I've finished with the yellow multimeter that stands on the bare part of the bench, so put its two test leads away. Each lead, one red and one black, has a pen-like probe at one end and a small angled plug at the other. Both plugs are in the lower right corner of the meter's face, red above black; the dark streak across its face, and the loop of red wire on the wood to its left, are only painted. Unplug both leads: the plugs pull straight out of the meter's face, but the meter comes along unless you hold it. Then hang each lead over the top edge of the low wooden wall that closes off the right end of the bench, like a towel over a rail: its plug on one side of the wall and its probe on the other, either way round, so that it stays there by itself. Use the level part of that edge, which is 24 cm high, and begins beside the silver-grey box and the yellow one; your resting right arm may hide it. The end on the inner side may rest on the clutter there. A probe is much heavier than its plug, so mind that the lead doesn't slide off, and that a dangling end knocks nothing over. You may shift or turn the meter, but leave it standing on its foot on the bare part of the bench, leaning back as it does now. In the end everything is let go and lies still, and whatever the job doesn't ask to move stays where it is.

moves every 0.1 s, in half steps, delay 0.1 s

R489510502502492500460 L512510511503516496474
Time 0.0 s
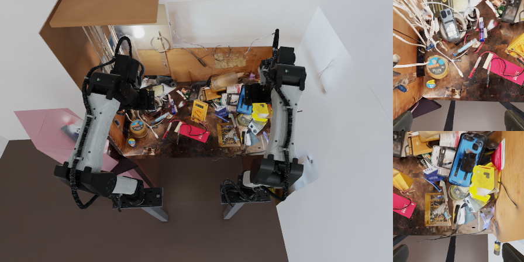C560 R557648370497589545600501505094 L443652366499590544600499505094

R478520506506486501460 L524520521505530495474
R468530508508478502460 L536526532508544491486
R457522510516472501468 L541522537513552488500
R452512513522468502478 L544516542517556487500
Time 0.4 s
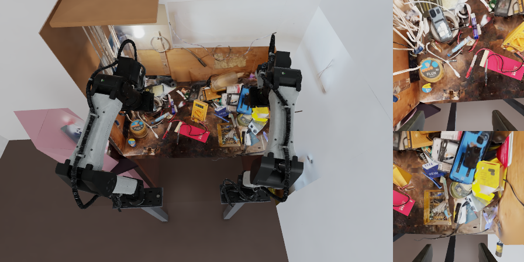C560 R556653370496591542600502507046 L445656367504590543600498495069

R450508514524468505493 L548516543519558488500
R452510517524466505500 L550514543519560486500
R449514518522466504500 L550516545519560486500
R449514518522466504500 L550518547517560485500
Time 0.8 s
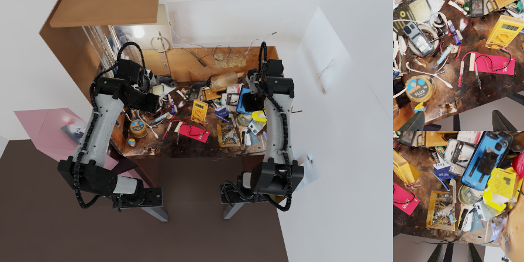C560 R550660371488589545598502522024 L452661373522587544594493468069

R447512518524466505500 L552524545515560487500
R447510518524466505500 L552524543515562485500
R447510518523466507500 L553522542517562485500
R445510517523466507500 L551522539517560485500
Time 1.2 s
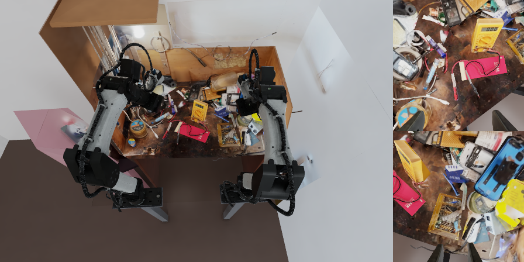C560 R544666373481586547593501535024 L458666379538584539582489444069

R445514517523466507500 L551522539518560483500
R441516517523464507500 L551526539516560483500
R441514517525464507500 L551524539516560483500
R439516518525464507500 L553520542518560481500
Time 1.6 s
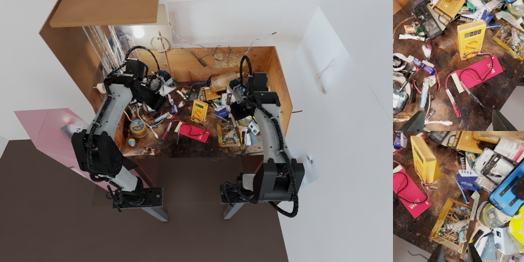C560 R537673374473584547587501548024 L465673385551581529564487424069

R439516518525466507500 L552510545522560480500
R435518517525466507500 L553508548522560480500
R435520519525466509500 L553514548521560480500
R433524519525466509500 L556520544519562479500
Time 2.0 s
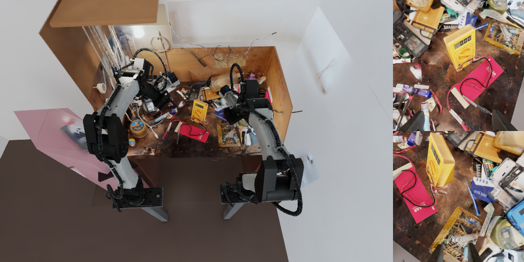C560 R530680376465581547579499561024 L471679393562576518541488410069

R432528521523466509500 L558528534514562480500
R432530521521468508500 L556526526510558482500
R438528522519472508500 L554522513506552481500
R447520520517476508500 L549516502504546482500
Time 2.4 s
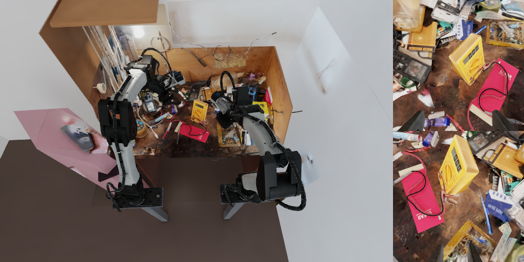C560 R522688377458578546570496571024 L477686404569572508516495401069

R462506517515482507500 L535506489499534485500
R467500514513484507500 L529502488497528487500
R470500508511484506500 L528502485495524487500
R469506504509484508500 L529504490495524487500
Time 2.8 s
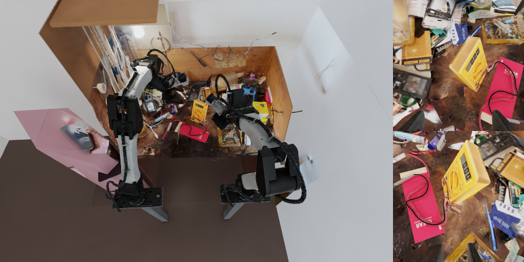C560 R518691379455576547566493575024 L481689407572570501501500400069

R471508502507486507500 L528508485492522488500
R473506503507486507500 L528508485490520490500
R473504503507488506500 L526506483490518490500
R473504501507488506500 L526504483490518490500
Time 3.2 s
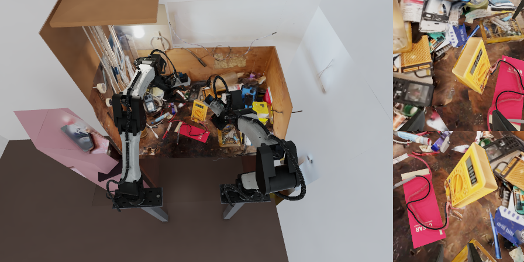C560 R516693380452574547563492577024 L483691409573569496493502400069

R476504499505488505500 L522504480488516489500
R480502500503490505500 L519500479488512489500
R484500501503490505500 L515498475488510489500
R484496499503492505500 L515496475488506491500
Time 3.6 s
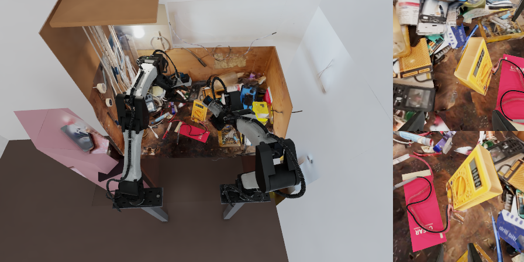C560 R514694380452574547562491578024 L485692411573568493488503401069

R484496499503492507500 L515494477488506491500
R484494497503492507500 L515494477488504491500
R484496497503492507500 L515494479488504491500
R488498498503492505500 L512498480489504492500
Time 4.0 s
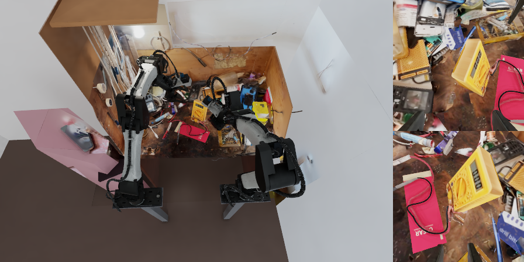C560 R514694380450573547561491579024 L485692409573567491487502401069

R490498498502494502500 L509500486491504494500
R494498499 L504500493495502497500
hold
hold
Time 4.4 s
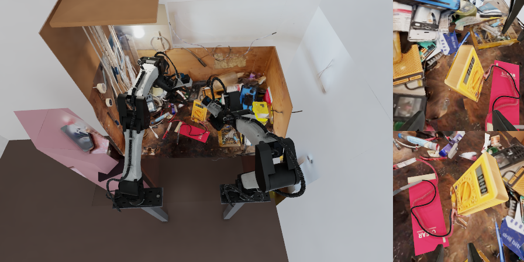C560 R512694380448572546559492580024 L487692407575565487485498401069

hold
hold
hold
L518518500502508500500
L535536497502516500500
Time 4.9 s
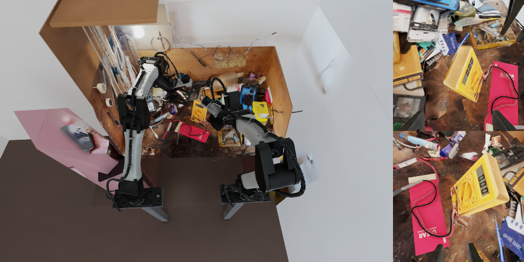C560 R512693380448572546559492581024 L487691407575564487485498401069

L536538495500516500500
L537544489498516502500
L529536488498514502500
L526528491500512500500
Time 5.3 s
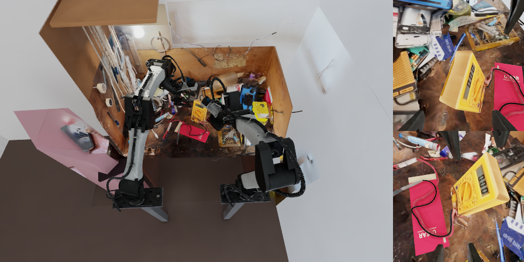C560 R512694380448572546559492581024 L493697406574564481476498403069

L518522491500508500500
L516522491498506502500
L514520493500504502500
L514524493498504502500
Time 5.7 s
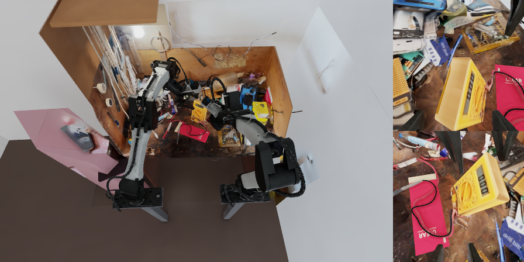C560 R512694380448572546559492581024 L497700405573564478472499404069

L513524495500504502500
L511528496500504502500
L511530496
L511534498500504502500
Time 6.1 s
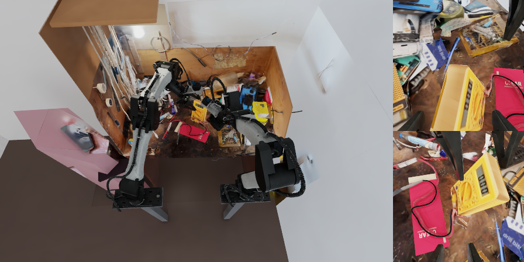C560 R512694380448572546559492581024 L499700404573564476470498405069

L508530500
L505524503
L501518504
L499512506
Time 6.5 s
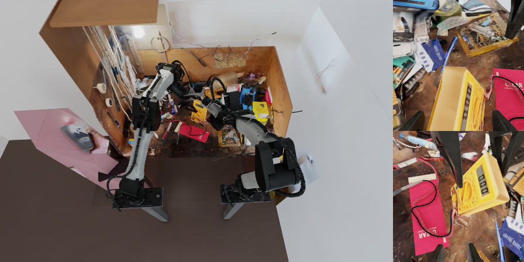C560 R512694380448572546559492581024 L500703403572564474468497405069

L501510506
L499510506
L499510506
L499510504
L498510502
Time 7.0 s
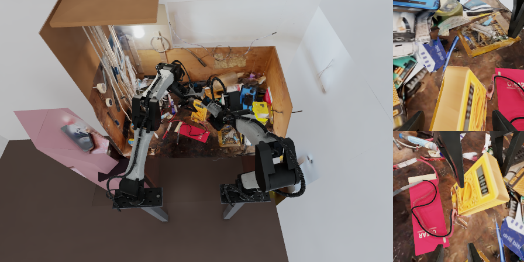C560 R512694380448572546559492581024 L501703404572564475468498405069

L498510500
L496510497
L496508497
L498506500
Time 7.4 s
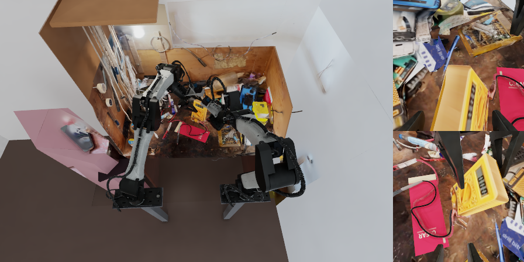C560 R512693380448572546559492581024 L501704404572564475468498405069

hold
hold
hold
hold
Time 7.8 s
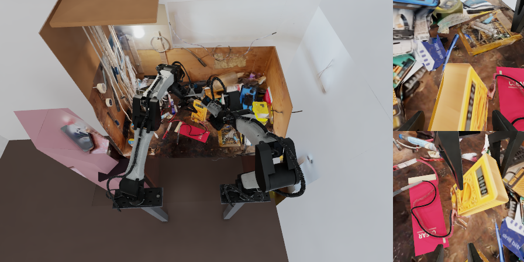C560 R512693380448572546559492581024 L501705403572564474468498405069

hold
L500496500500500500493
L500496500500500500493
L500496500500500500486
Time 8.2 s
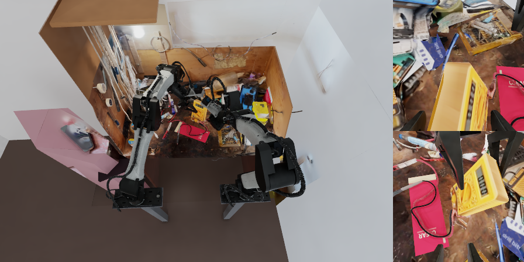C560 R512693380448572546559492581024 L500705403572565474468497405065

L500496500500500500486
L500496500500500500486
L500496500500500500486
L500496500500500500486
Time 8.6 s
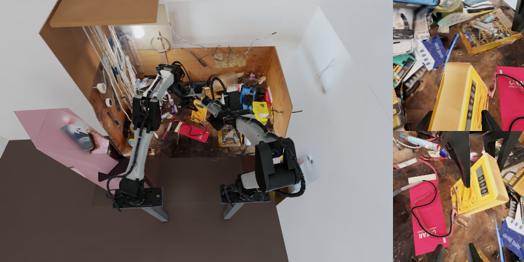C560 R512693380448572546559492581024 L500705404572565474468498405045

L498498498500500500486
L500500500500500500486
L500502500500500500493
L500502500500500500493
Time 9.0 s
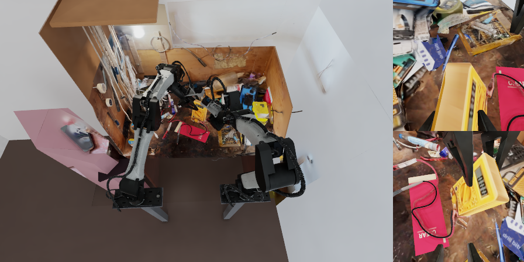C560 R512693380448572546559492581024 L500704403572565474468498405040

L500502500500500500493
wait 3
R490524508
R483548515500496500500
R473566523502494500500
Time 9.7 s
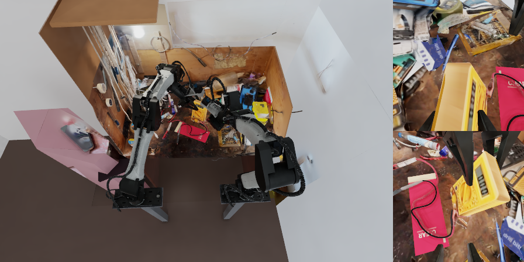C560 R512694380448572545559492581024 L500704403572565474468497405040

R473570523504494503500
R478556518505496503500
R483546515507496504500
R485536511509498504500
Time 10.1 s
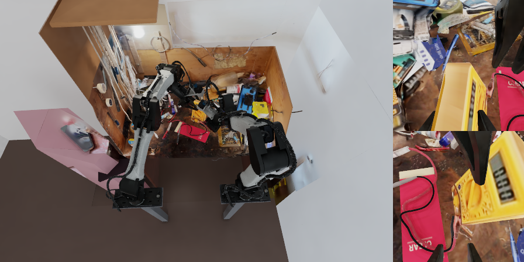C560 R508705383447574541556494583024 L500704403572565474468497405040

R489536506507498504500
R492534500
R494530501
R496528499
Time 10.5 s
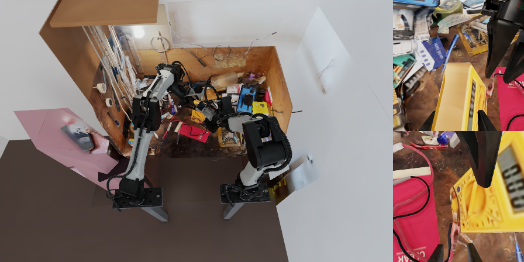C560 R507709385446573543555492583024 L500704403572565474468497405040

R497528495
R497530493
R498530491
R498526491
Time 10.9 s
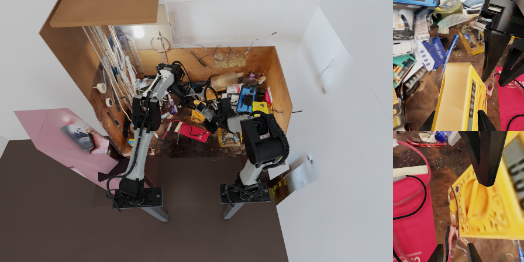C560 R507712386446572543555492583024 L500704403572565474468497405040

R498520491
R498516491
R500514490
R500516488
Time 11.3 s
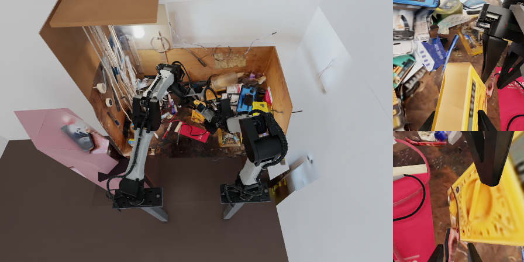C560 R506713386446572544555491583024 L501704403572564474468497405040

R500516488
R500516488
R500514490
R501506496
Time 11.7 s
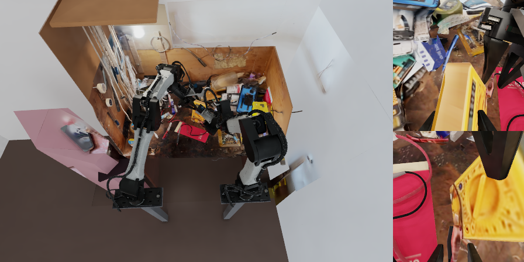C560 R506714385446572543555491583024 L501704403572564474468497405040

hold
hold
hold
hold
